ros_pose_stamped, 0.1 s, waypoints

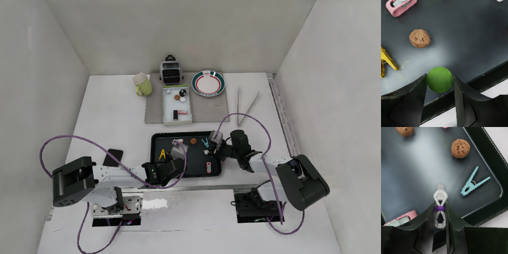R 227 -112 48, 39 77 -51, 89 -45 -1, 12. L 165 43 58, 68 -35 -65, -48 -88 -2, 34. Camera -160 4 969, 50 -2 -87, -3 -100 1
right_pose: {position: {x: 0.2275, y: -0.1122, z: 0.0479}, orientation: {x: -0.742, y: -0.453, z: -0.421, w: 0.261}}
right_gripper: {position: 0.0120}
left_pose: {position: {x: 0.1652, y: 0.0431, z: 0.0576}, orientation: {x: 0.879, y: -0.227, z: 0.409, w: 0.095}}
left_gripper: {position: 0.0343}

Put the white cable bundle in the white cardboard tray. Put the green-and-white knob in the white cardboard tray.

right_pose: {position: {x: 0.2703, y: -0.0941, z: 0.0882}, orientation: {x: -0.798, y: -0.343, z: -0.454, w: 0.198}}
right_gripper: {position: 0.0000}
left_pose: {position: {x: 0.2199, y: 0.0450, z: 0.1051}, orientation: {x: 0.865, y: -0.272, z: 0.404, w: 0.121}}
left_gripper: {position: 0.0171}
